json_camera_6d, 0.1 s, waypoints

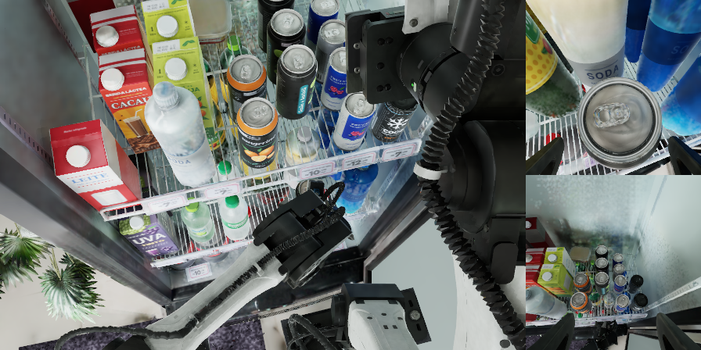R 120 -140 444, -10 -58 81, 99 -16 1, 74. L 103 66 1137, 4 -56 83, 99 11 2, 94. Camera 1210, 0 -36 -93
{"right": {"position": [0.120, -0.140, 0.444], "rotation": [-0.124, -0.797, -0.591, 0.987, -0.161, 0.011], "gripper": 0.074}, "left": {"position": [0.103, 0.066, 1.137], "rotation": [0.101, -0.824, -0.557, 0.994, 0.107, 0.022], "gripper": 0.094}}

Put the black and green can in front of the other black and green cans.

{"right": {"position": [0.119, -0.140, 0.444], "rotation": [-0.130, -0.789, -0.600, 0.986, -0.164, 0.003], "gripper": 0.075}, "left": {"position": [0.107, 0.055, 1.148], "rotation": [0.111, -0.838, -0.534, 0.992, 0.128, 0.006], "gripper": 0.094}}
